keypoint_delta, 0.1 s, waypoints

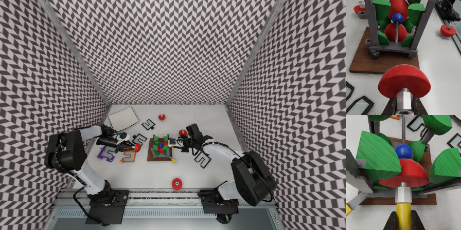R 5 698 315, -73 66 16, -1 -25 97, 15. L -267 695 302, 89 44 -7, 0 -17 -99, 19. Camera 799, -1 77 63, 100 1 0

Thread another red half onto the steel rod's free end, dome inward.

R499499501501496514501504485 L517535506518458523518453495
